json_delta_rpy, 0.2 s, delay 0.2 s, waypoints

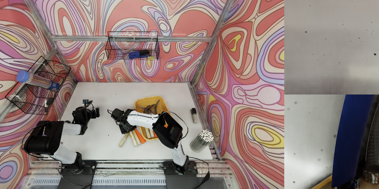R 227 24 57, 15 7 -99, 43 -90 1, 31. L 383 307 85, 89 4 -45, 4 -100 0, 93. Camera -139 -72 883, 64 0 -77, 0 -100 0

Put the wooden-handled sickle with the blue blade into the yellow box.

{"right": {"position": {"x": 7.6, "y": -2.0, "z": -14.4}, "rotation": {"roll": 0.2, "pitch": -0.9, "yaw": 0.4}, "grip": 0.35}, "left": {"position": {"x": 0.0, "y": 0.0, "z": 0.2}}}
